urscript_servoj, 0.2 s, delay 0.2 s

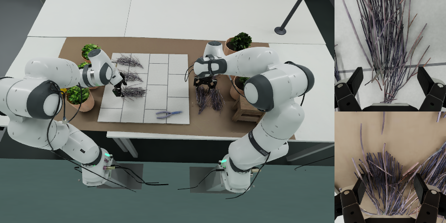R joints 11 9 8 -130 5 128 25, 445 -228 11, -20 3 -98, -14 -99 0, 71. L joints -37 -11 18 -152 -17 145 94, 409 284 30, 0 -22 -97, -100 7 -1, 87. Camera -239 -29 1036, 45 2 -89, 5 -100 0
servoj([0.1974, 0.1523, 0.1338, -2.2704, 0.0898, 2.2377, 0.4289]) # right
rq_move(47) # right
servoj([-0.6457, -0.1837, 0.3168, -2.6519, -0.2962, 2.5271, 1.6462]) # left
rq_move(2) # left

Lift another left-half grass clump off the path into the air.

servoj([0.1946, 0.0868, 0.1333, -2.2412, 0.1004, 2.1417, 0.4503]) # right
servoj([-0.6542, -0.1270, 0.3191, -2.6329, -0.3096, 2.5505, 1.6633]) # left
rq_move(1) # left
